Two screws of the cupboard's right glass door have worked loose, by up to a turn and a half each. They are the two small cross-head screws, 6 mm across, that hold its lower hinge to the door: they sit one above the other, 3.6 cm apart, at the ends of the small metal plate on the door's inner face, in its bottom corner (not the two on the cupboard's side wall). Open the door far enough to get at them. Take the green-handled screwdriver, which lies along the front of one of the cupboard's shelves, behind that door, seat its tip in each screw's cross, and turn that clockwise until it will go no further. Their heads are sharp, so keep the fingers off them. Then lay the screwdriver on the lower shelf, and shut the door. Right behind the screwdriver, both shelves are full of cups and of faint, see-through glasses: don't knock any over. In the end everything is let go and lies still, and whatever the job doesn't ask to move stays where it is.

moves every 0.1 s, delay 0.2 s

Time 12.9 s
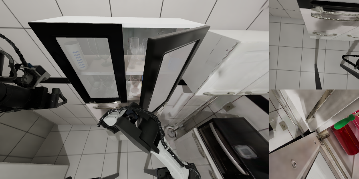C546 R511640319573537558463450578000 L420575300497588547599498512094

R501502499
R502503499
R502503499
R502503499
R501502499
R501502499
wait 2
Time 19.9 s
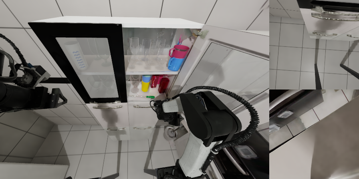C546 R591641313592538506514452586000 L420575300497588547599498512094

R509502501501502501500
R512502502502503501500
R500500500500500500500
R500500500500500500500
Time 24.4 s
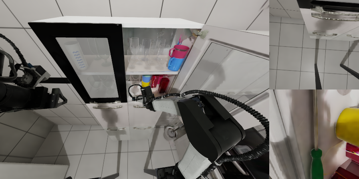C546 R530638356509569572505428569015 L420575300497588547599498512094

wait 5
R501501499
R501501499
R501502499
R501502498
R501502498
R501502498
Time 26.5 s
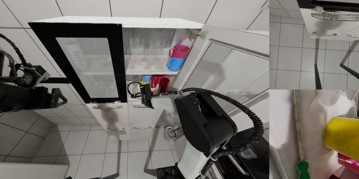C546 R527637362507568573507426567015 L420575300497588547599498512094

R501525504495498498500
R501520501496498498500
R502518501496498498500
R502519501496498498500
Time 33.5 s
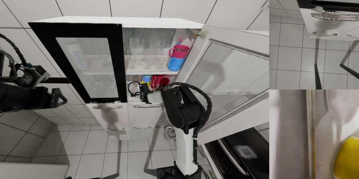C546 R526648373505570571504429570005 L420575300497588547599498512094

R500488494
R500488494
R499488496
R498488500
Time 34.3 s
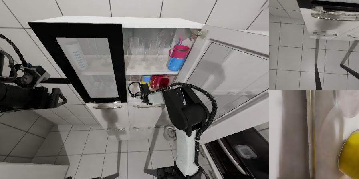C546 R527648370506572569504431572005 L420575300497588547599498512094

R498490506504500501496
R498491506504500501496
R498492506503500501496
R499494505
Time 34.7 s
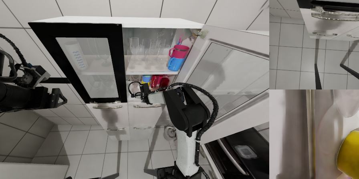C546 R527647370506572569504430572005 L420575300497588547599498512094

R499495505
R498495505
R498495505
R499496504
R499497504
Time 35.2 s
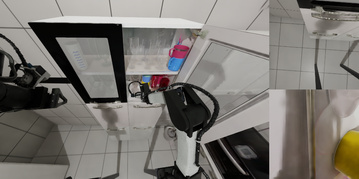C546 R527647371506571570505430571005 L420575300497588547599498512094

R499497503
R499498502
R499498502
R499498502
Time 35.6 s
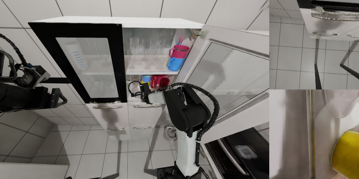C546 R527646371505571571505429570005 L420575300497588547599498512094

R499498502
R500499502
hold
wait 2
R507495486 L509508516503509500460
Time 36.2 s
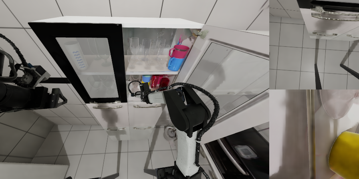C546 R527646372505570571505429570005 L420575300497588547599498512094

R515489473 L518517531506518500460
R518484459 L527524545509525501468
R519484453 L533525553512530500487
R516488454500502504496 L536522555515531501494
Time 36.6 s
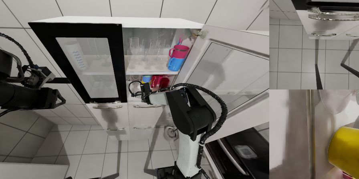C546 R528642368505569572505428569005 L423578303500588547600498504052

R514493454499504508496 L538521554517532501500
R511496458500508517496 L542521551518533501500
R508496463501512525496 L544521549519534500500
R506496468502516533496 L547522545520534500500
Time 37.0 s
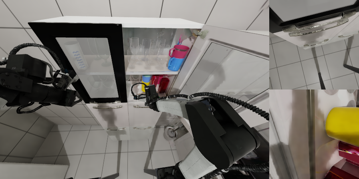C546 R532633355503567574508426567005 L433589316514584552597499476043

R504496472502518539496 L550522541521534500500
R502497474502520544496 L553522536523534500500
R500497475501520546496 L554520534524534500500
R499498477499520548496 L555520530526534500500
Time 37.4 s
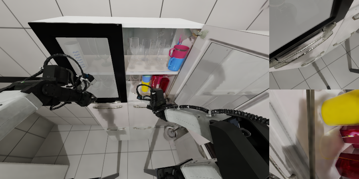C546 R535628346495563578539429559005 L446599326531578555585504447043

R498499478498520548496 L555519527527534500500
R498500480497520549496 L555518521529533499500
R498502480495520549496 L554516518531533499500
R498503482494520549496 L552512513532532499500
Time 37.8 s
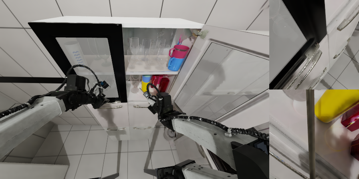C546 R535625339486556582576453545005 L461610333548568555565515425043

R498503484493521548496 L551508511534531499500
R497505486491521548496 L548504507535529499500
R498506488490521548496 L545502504536528498500
R499507490488521547496 L542499500537527498500
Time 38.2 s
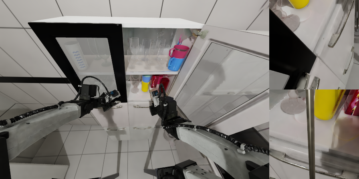C546 R535623335479550584596493528005 L475619335563556554542535416043

R500508491487522547496 L539497498538526498500
R500509493486522546496 L537494493539525498500
R500511493486522546496 L535492489540524498500
R501512493485523546496 L532491484541522499500
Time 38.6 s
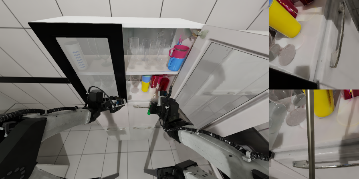C546 R535621334477547585593536506005 L486624335576540552522558422043

R501512493485523546496 L530490481541522499500
R501512494485523546496 L527489476541521498500
R501512494485523545496 L525489473541520498500
R501512494484523545496 L522490468541519498500
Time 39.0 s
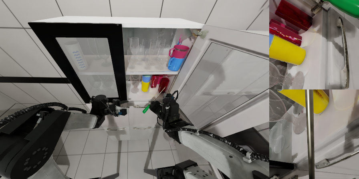C546 R535621333476546585568570481005 L495625332585524546509581442043

R501512494484523545496 L521489466541518498500
R501512494488516533496 L515489474532514498500
R501513494491510521496 L510489482522509499500
R501513494494505511496 L506490489513506499500
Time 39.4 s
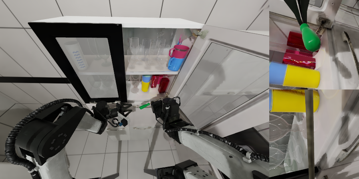C546 R534621333476546585528588461005 L500625324592509538502596471043

R502512494496502506496 L504495491508504499500
R502512494497501503496 L504498491504504500500
R502513494497500502496 L503500491503504500500
R501511494497500501496 L503503493
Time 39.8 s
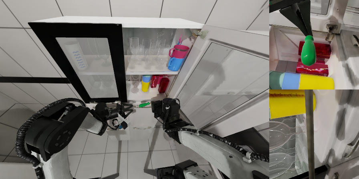C546 R534621333476546585515589456005 L501622323594503535503599485043

R500507497 L502503495
R500504499 L501503498
R500503499 L500503499
R500503499
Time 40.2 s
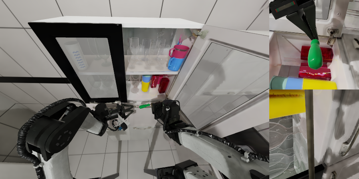C546 R535624332475547584513588455005 L502622321595502532502599487043

R500503499
R500502500
R500502500
R500502500
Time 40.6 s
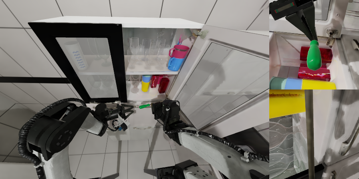C546 R535624332475547584513588455005 L502622321595502531502599487043

hold
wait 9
L511500505479500493500
L523500509459501485500
L534499513442500479500
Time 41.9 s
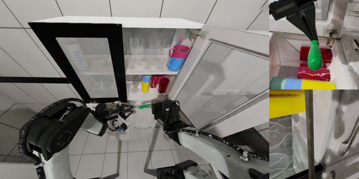C546 R535624332475548584514588454005 L503623321595502531502599485043

L538494519434499477500
L533491521434496478500
L528492522436495480500
L521496520453495486500
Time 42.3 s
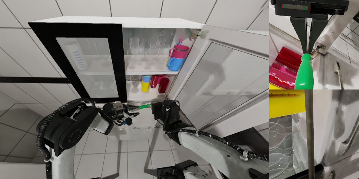C546 R535624332475548584514588454005 L513624321597501526515578439043

L517498518470495491500
L511498516484495495500
L508497514491496497500
L506495512495496498500
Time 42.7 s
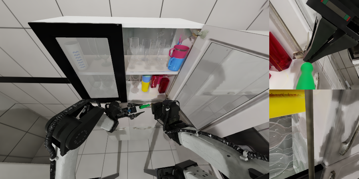C546 R535624332475548584514588454005 L519624324596501527524543413043

L505494511497497499500
L504494510499497499500
L504493510500497499500
L504492510500497498500
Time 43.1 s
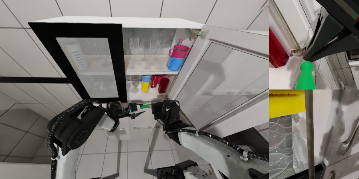C546 R535624332475548584514588454005 L520625324596502528525538411043

L504492510500497498500
L503493508
L501497505
L500499503
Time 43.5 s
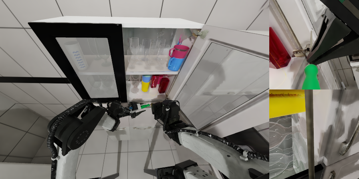C546 R535624332475548584514588454005 L521623326596501529526538411043

hold
hold
hold
hold
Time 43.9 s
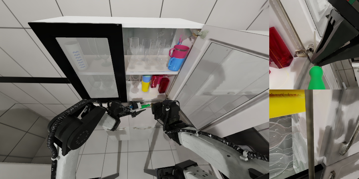C546 R535624332475548584514588454005 L521623327595501530528537411043

hold
L500500499501500500460
L500500499501500500460
L500500500501500500480
L499500500501500500482
L499500500501500500482
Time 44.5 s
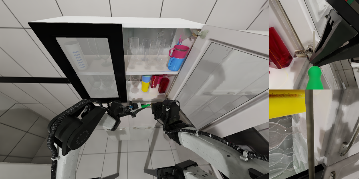C546 R535624332475548584514588454005 L521623327595501530527537411019

L499500500501500500482
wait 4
R499502502500500500526
R499503504500500500526
R498504508500500500518
R497503512 L500495500
R502505516503504499500 L501500502490500496490
R508508518505508498500 L501507504479500492490
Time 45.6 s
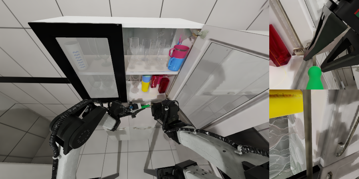C546 R535627332475550583514587452029 L521624327595502530527536411019

R514512519506511496500 L502513506469499489490
R518511519507514495500 L502515508464499487490
R520511518508515495500 L503510509463499485490
R521510517508516495500 L503505511464498484490
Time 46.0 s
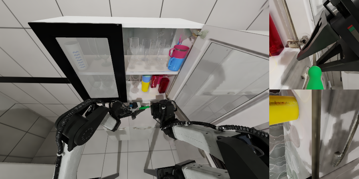C546 R536633336481551584515586451029 L521630327595505530529515405019

R521511516508516495500 L503505511464498483490
R521511515508516495500 L502506510463498483490
R521510515508516495500 L502506510463498483490
R521509516509516495500 L502506510463498484490
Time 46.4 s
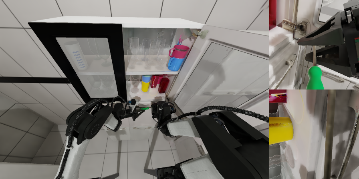C546 R542640341495550587514586451029 L522637329595506530530474408019

R521506515509516495500 L503505511464498484490
R521505513509516495500 L503505511464498484490
R522503510509517495500 L504505511466498484490
R522503508508517494500 L505505511467498485490
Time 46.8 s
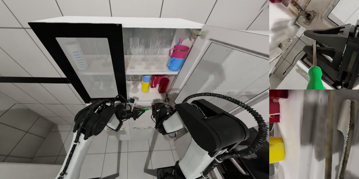C546 R547646344509547588514587452029 L523644331595506530527438427019

R527500507508517494500 L510503511473498487490
R532498507508517494500 L515500511479499489490
R526495504507513496500 L512497509488499492490
R519496501505510497500 L509495504493500495490
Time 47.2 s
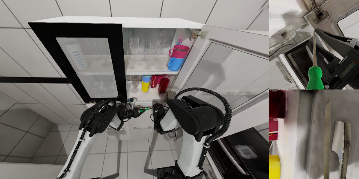C546 R552649347523542588514588454029 L524648335595506531521415452019

R513497499503507498500 L506495500497500497490
R510499498502505498500 L505495500
R509499498501504499500 L504495500
R509499498501504499500 L504495500
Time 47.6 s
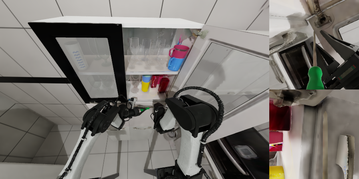C546 R556649348529538588513589457029 L526648337595504532518411459019

R508500498501504499500 L504495500
R505500498 L503495500
R503501498 L502496500
R501502498 L500497500
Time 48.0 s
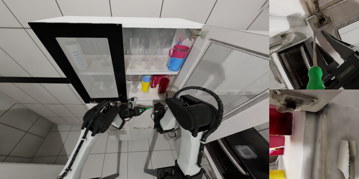C546 R557648348531537588513590458029 L527648337595504532517410460019

R500502499 L500497500
R500502499 L500497500
R500502499 L500498500
R500502499 L500498500
R500502499 L500498500
R500502499
R500502499
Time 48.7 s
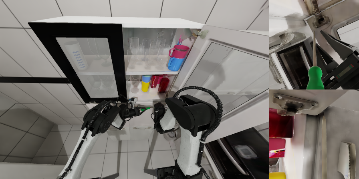C546 R558648348533536587512590458029 L527648336595504532517410460019

R499502499
R499502499
R499502499
R499502499
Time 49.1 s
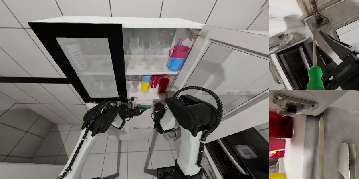C546 R558648348533536587512590458029 L527647336595503532516410459019

R499502499
R499502499
R499502499
R499502499
R502502502499499500477 L503496501502500501490
R505501505499499500477 L506492503505500502490
R504501505500499500490 L506493502505500502490
R502498506 L505496501503501502490
R500498505 L503495501
